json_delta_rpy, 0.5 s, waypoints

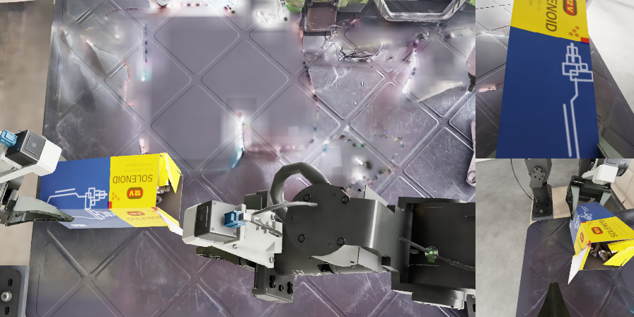R 46 34 148, -1 86 -51, 99 -6 -13, 0. L 124 218 56, -24 -85 -47, -96 13 25, 56. Camera 1 -3 710, 25 1 -97, -1 -100 -1

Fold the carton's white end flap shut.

{"right": {"position": {"x": 9.5, "y": 24.7, "z": -37.2}, "rotation": {"roll": -3.9, "pitch": 0.1, "yaw": -1.5}}, "left": {"rotation": {"roll": 0.1, "pitch": 0.0, "yaw": 0.0}, "grip": 0.57}}
